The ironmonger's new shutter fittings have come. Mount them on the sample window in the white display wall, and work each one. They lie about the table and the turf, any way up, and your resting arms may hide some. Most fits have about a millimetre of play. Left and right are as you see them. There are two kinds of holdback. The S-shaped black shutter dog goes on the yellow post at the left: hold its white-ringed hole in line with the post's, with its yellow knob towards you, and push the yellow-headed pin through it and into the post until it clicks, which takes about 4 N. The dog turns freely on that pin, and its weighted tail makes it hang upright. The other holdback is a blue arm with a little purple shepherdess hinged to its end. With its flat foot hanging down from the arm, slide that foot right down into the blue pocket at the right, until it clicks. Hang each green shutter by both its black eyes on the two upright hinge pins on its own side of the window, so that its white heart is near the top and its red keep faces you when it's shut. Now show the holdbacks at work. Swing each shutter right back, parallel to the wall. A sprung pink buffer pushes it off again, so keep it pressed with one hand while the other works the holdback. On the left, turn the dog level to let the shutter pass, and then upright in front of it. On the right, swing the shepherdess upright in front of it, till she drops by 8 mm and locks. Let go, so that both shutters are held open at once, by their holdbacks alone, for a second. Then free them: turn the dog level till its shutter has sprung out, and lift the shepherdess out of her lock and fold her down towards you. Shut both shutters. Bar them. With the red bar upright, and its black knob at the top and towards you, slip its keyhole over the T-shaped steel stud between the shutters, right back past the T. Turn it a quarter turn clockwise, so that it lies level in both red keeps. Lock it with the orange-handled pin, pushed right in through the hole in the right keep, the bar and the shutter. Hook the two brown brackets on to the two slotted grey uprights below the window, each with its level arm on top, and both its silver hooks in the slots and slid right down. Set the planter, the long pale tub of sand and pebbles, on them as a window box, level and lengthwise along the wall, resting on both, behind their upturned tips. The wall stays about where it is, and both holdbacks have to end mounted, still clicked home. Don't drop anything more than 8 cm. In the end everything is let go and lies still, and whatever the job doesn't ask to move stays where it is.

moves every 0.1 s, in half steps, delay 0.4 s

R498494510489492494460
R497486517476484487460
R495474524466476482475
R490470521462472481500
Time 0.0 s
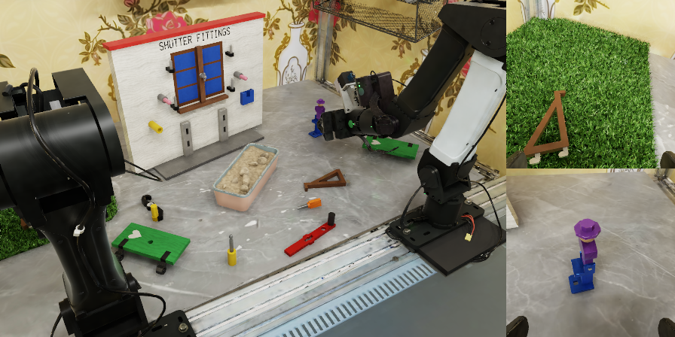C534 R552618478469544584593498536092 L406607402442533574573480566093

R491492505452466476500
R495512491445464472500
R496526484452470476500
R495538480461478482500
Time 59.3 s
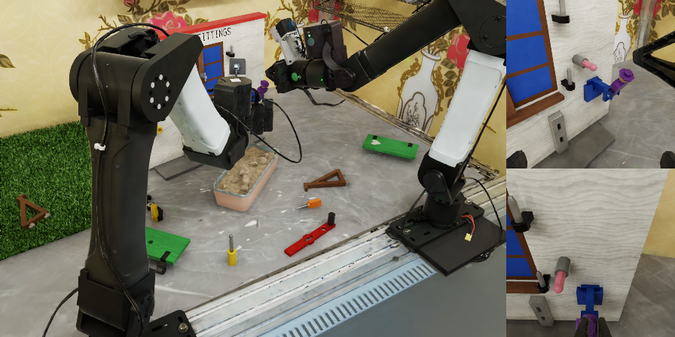C534 R509586480440528575578499563008 L495593454506512599600501494093

R480502525
R478524524
R488546514
R493546507
R501540499
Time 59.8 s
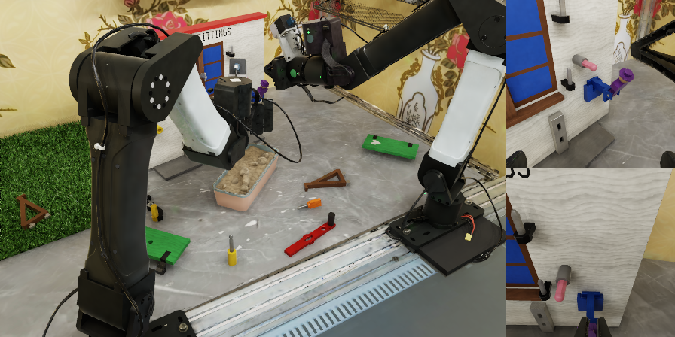C534 R508584481439526575578500563008 L495593454506512599600501494093

R506546489
R510556485
R510556482
R513554485
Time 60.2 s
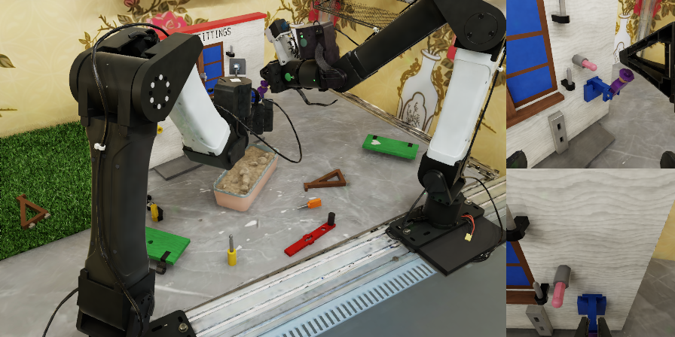C534 R506587483439527575578500563008 L495593454506512599600501494093

R515558483
R515566481
R518574478493500496500
R515570483492500494500
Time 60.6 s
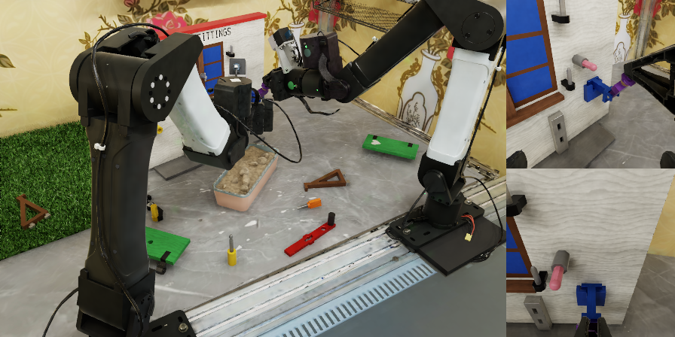C534 R508591482439525575578500563008 L495593454506512599600501494093

R512564486490500493500
R513546485489502491500
R517530481488502490500
R517514481488502490500
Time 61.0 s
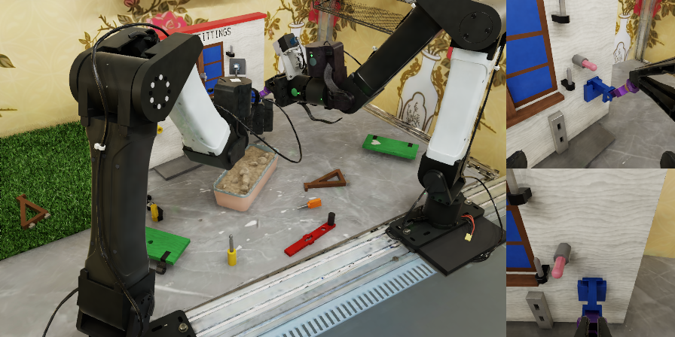C534 R509593480438520576577501563008 L495593454506512599600501494093

R516498482489500491500
R510484493492502494500
R503476503493502496500
R498484507494502497500
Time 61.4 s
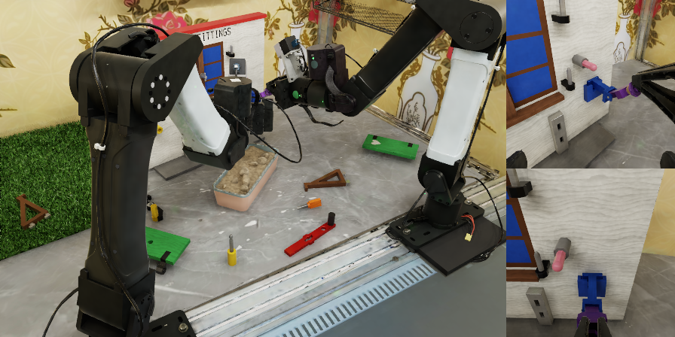C534 R510593479438522576577500563008 L495593454506512599600501494093

R500496506
R503510500
R503512500
R501506501
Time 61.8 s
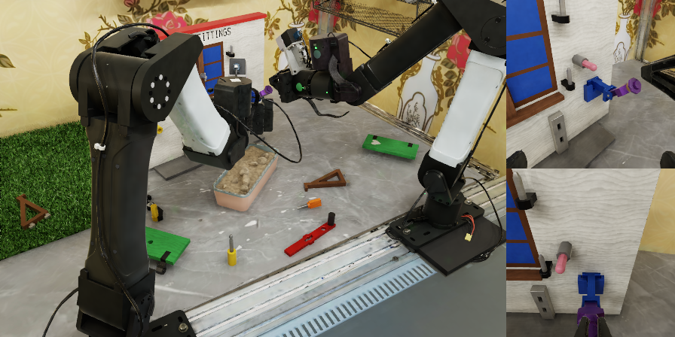C534 R511589478439525575577500563008 L495593454506512599600501494093

hold
hold
hold
hold
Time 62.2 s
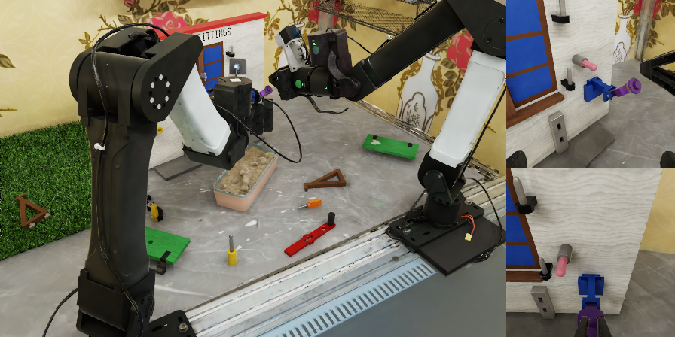C534 R511589478439527575577500563008 L495593454506512599600501494093

R491492511
R482484522
R482486522
R488502514
R498522507
R501526504494500494500
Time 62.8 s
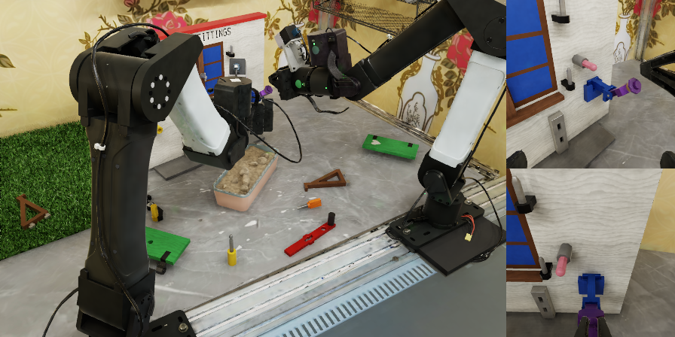C534 R510587478439526575578500563008 L495593454506512599600501494093

R501524504496500496500
R501522504
R501522504
R501522504
